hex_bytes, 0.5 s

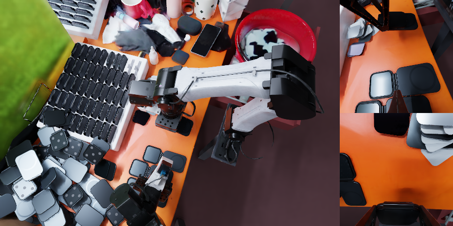R 8 695 191, 5 100 -6, 36 4 93, 58. L -31 715 42, 23 59 77, 90 18 -40, 0. Camera 770, 0 96 29, 100 0 0

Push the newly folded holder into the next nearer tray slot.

C18CE64837E4EA178980373F7898517F87FF66EFFF
